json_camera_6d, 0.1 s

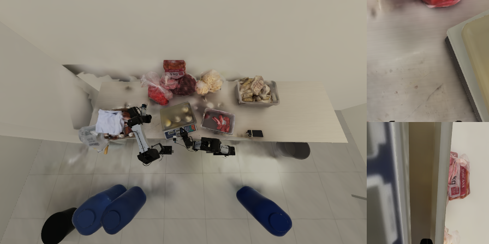R -23 60 1005, -41 -86 31, 2 -35 -94, 0. L -311 -45 917, 9 -21 97, 99 11 -7, 50. Camera 1085, -3 -29 -96
{"right": {"position": [-0.023, 0.060, 1.005], "rotation": [-0.911, 0.381, -0.161, 0.021, -0.347, -0.938], "gripper": 0.000}, "left": {"position": [-0.311, -0.045, 0.917], "rotation": [0.094, -0.972, -0.216, 0.991, 0.112, -0.071], "gripper": 0.050}}

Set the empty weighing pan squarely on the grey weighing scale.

{"right": {"position": [-0.026, 0.049, 1.011], "rotation": [-0.915, 0.376, -0.145, 0.007, -0.344, -0.939], "gripper": 0.000}, "left": {"position": [-0.312, -0.044, 0.917], "rotation": [0.095, -0.972, -0.215, 0.991, 0.113, -0.071], "gripper": 0.050}}
